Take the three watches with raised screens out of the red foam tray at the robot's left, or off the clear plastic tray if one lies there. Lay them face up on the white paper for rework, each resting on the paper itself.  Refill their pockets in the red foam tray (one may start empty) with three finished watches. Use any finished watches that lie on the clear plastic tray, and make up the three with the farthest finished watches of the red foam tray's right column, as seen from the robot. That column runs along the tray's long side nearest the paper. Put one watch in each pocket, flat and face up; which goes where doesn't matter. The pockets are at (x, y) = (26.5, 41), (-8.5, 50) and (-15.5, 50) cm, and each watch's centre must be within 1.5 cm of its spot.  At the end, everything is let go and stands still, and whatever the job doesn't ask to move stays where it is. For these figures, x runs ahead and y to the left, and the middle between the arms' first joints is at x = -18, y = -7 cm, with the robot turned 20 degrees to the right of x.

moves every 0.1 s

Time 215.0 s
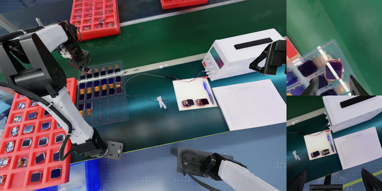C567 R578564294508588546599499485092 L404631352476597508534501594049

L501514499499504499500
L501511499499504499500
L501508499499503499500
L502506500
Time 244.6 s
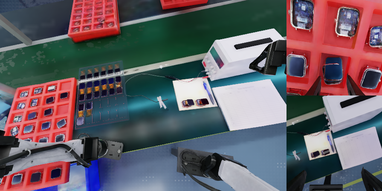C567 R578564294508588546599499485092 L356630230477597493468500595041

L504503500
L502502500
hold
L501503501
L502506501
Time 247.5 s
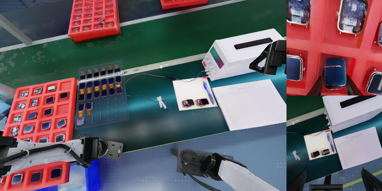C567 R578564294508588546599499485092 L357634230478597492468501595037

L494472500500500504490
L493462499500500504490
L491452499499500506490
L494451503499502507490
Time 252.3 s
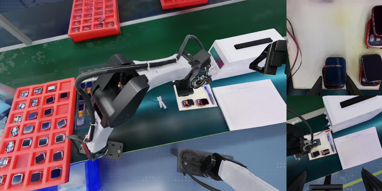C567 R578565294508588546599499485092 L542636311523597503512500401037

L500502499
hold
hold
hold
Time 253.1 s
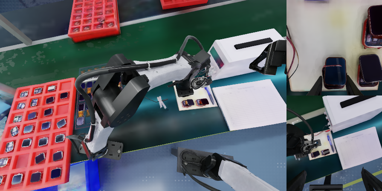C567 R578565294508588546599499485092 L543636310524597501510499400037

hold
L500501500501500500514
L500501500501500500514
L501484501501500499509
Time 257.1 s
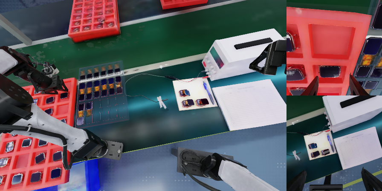C567 R578565294508588546599499485092 L383628311503600500597497524050

L495501495498498502500
L495500495498498502500
L495500495498497502500
L495500495498498502500
L496500496498498502500
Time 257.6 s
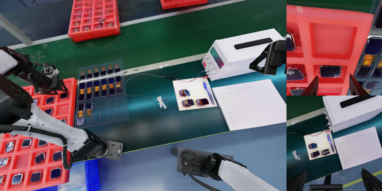C567 R578565294508588546599499485092 L383628311503600500597497524050

L497500497
L499500498
hold
hold
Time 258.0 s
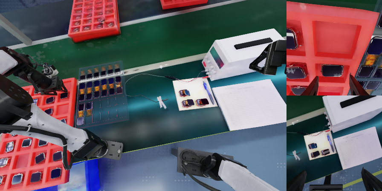C567 R578565294508588546599499485092 L382628310502600499597499525050

hold
hold
L500503499
L499506497500502500500
L499508496500503500500
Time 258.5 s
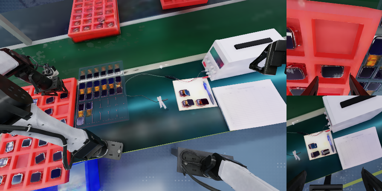C567 R578565294508588546599499485092 L382629309502600499597499526050

L499508496500504500500
L499505498500504500500
L499503499500504500500
L499501500501503500500
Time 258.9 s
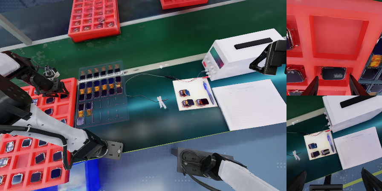C567 R578565294508588546599499485092 L382631309502600498597499524050

L499502500
hold
hold
hold
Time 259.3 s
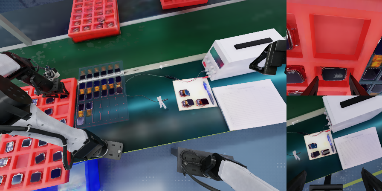C567 R578565294508588546599499485092 L382631308501600499597499524050

L500501501
L501503501
L501505500
L501506499
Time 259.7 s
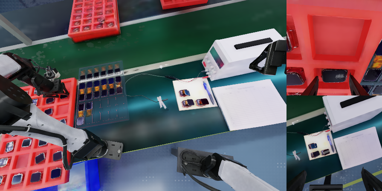C567 R578565294508588546599499485092 L382632308501600499597499523050

L501507499
L501506500
L500505500
L500503500
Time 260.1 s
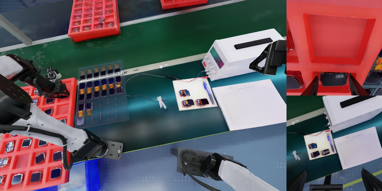C567 R578565294508588546599499485092 L382634308501600499597499523050

hold
hold
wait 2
L500501501500500500486
L500501500500500500486
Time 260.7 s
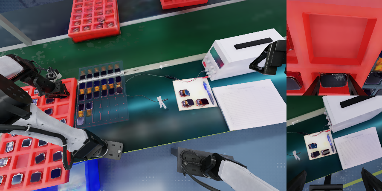C567 R578565294508588546599499485092 L382634308501600499597499522045

L500500500500500500491
L500500500500500500492
L500500500500500500492
L498487502501500501490
L496473504502500503490
L495462506503500503490
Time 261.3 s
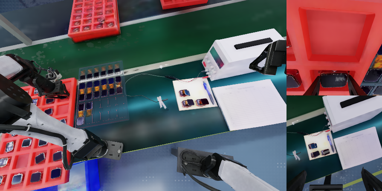C567 R578565294508588546599499485092 L383633307503600497597498522045

L493453508505500505490
L491451504506500505490
L490450498506500506490
L484464479506501506490
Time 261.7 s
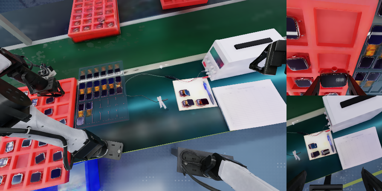C567 R578565294508588546599499485092 L382624306503600497597498523045

L479477462505502505490
L477485443503502504490
L477489436502504503490
L476488434502506504490
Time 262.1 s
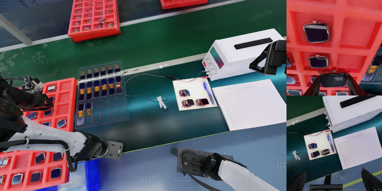C567 R578565294508588546599499485092 L374622286503600498596498527045

L475487434502508504490
L474488434501509503490
L474490435500509502490
L475490434500509502490
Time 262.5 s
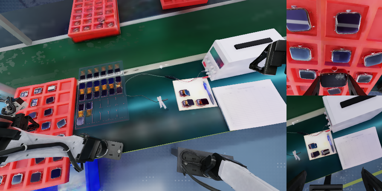C567 R578565294508588546599499485092 L366622261503600499596498526045

L472490435501510503490
L471491437501510502490
L473493439500510502490
L477494451500509502490
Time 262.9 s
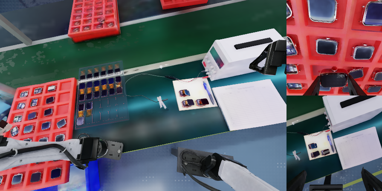C567 R578565294508588546599499485092 L358622239502600499597498524045

L481494461500508502490
L487500477500507502490
L492507488501505502490
L495508496501504502490
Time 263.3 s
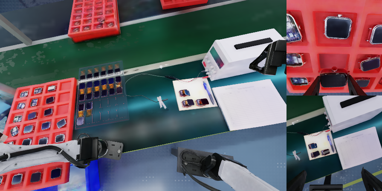C567 R578565294508588546599499485092 L354624230502600499598498519045

L498509500
L501507502
L501505502
L501501502
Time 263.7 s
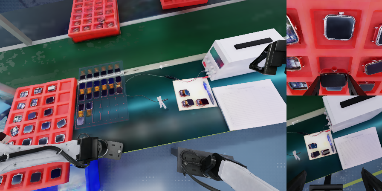C567 R578565294508588546599499485092 L354627230502600499598499517045

hold
L500499502
L500499502
L500499502
L500498502
L499498502
L499498501
L499498501
L499498501
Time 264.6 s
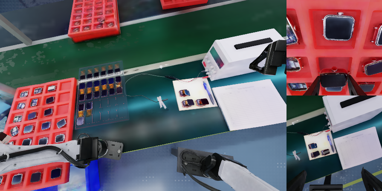C567 R578565294508588546599499485092 L354627230502600500599498517045

L499498501
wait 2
L499498500
L499500501
L500502502
L501504503
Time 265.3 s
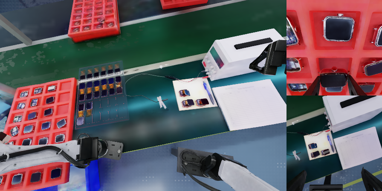C567 R578565294508588546599499485092 L354627230501600500599499517045

L502506504
L503505504
L503504504
L503503503
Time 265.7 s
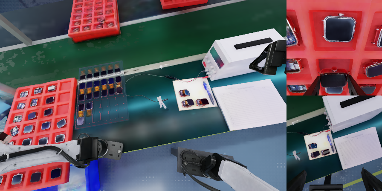C567 R578565294508588546599499485092 L354628230501600500599499517045

L503503503
L503503503
L502503503
L501502502
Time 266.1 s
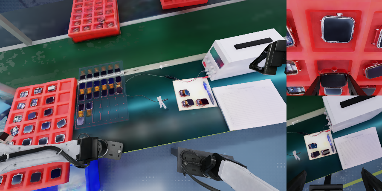C567 R578565294508588546599499485092 L355629230502600500599498517045

L501501502
L500501502
hold
hold
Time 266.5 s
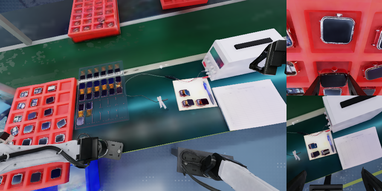C567 R578565294508588546599499485092 L355630231502600500598498518045

L500500501
L501504500
L501507500
L502508500
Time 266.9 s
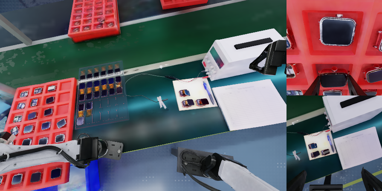C567 R578565294508588546599499485092 L355631231501600500598499518045

L501509500
L501508500
L500507500
L500506500
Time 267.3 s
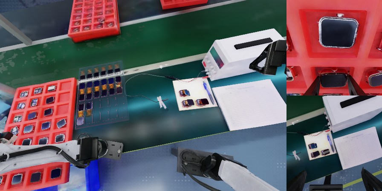C567 R578565294508588546599499485092 L355632231500600500598500518045

L500505500
L501505500
L501505500
L501505500
L501505500
L501505500
L501504500
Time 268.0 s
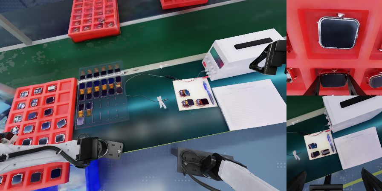C567 R578565294508588546599499485092 L355633231501600500598499518045

L501502500
hold
hold
L500501500499501500514
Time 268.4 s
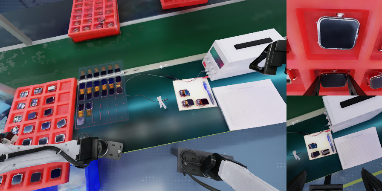C567 R578565294508588546599499485092 L355634231501600500598499518046

L500501500499501500507
L498487499499501501500
L496473498499500503500
L494463498499500504500
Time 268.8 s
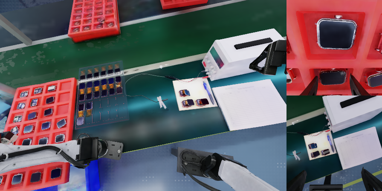C567 R578565294508588546599499485092 L356632231503600500598497517051

L494458498499500505500
L493452498499500506500
L493448498499500507500
L498447498498500507500
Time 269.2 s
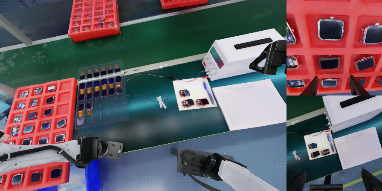C567 R578565294508588546599499485092 L357622231505600501598495517051

L503446499499500507500
L506452499499500506500
L506457499499500507500
L504471499499500506500
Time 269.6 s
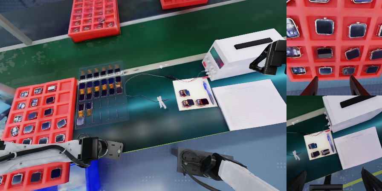C567 R578565294508588546599499485092 L360612232505600501598495517051

L501480499499500505500
L499485498499500505500
L499486498499500504500
L499486498499500504500
L499486498499500504500
L499486498499500504500
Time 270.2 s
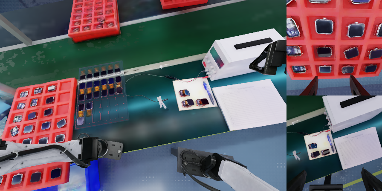C567 R578565294508588546599499485092 L361611232505600501598495517051

L499486498499500504500
L498486498499500505500
L497489498499500504500
L498494498
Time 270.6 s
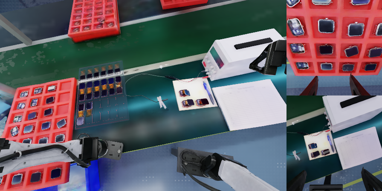C567 R578565294508588546599499485092 L361608232501600500598499517051

L499499499
hold
hold
hold
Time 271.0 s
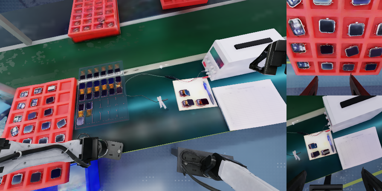C567 R578565294508588546599499485092 L360608232501600500598499517051

hold
hold
hold
hold
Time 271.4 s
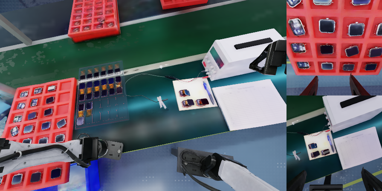C567 R578565294508588546599499485092 L360608232501600500598499517051

hold
hold
hold
hold
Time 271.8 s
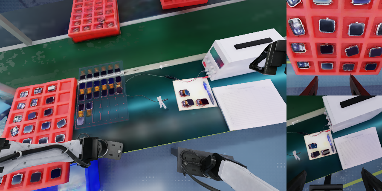C567 R578565294508588546599499485092 L360608232501600500598499517051

done
